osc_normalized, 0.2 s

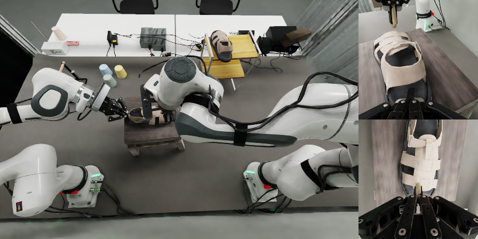R 265 41 356, 18 17 -97, 97 15 20, 5. L 270 216 304, -20 -76 -62, -96 28 -2, 1. Camera -22 -8 932, 40 -3 -92, -2 -100 2

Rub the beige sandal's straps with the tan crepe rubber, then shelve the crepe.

[0.014, 0.002, -0.015, -0.026, 0.121, -0.006, 1.00, 0.000, 0.000, 0.000, 0.000, 0.000, 0.000, 0.99]
